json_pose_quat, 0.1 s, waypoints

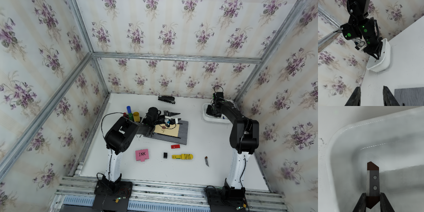R 530 -298 77, 46 -7 -88, -25 -97 -6, 18. L 401 -40 178, 29 -95 -3, -67 -18 -72, 32. Camera -127 58 889, 65 4 -76, 7 -100 1
{"right": {"position": [0.530, -0.298, 0.077], "rotation": [0.004, 0.962, -0.131, 0.241], "gripper": 0.018}, "left": {"position": [0.401, -0.040, 0.178], "rotation": [0.162, 0.367, -0.619, 0.676], "gripper": 0.032}}

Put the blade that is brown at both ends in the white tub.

{"right": {"position": [0.535, -0.310, 0.074], "rotation": [0.033, 0.957, -0.136, 0.255], "gripper": 0.016}, "left": {"position": [0.401, -0.040, 0.177], "rotation": [0.159, 0.364, -0.617, 0.679]}}
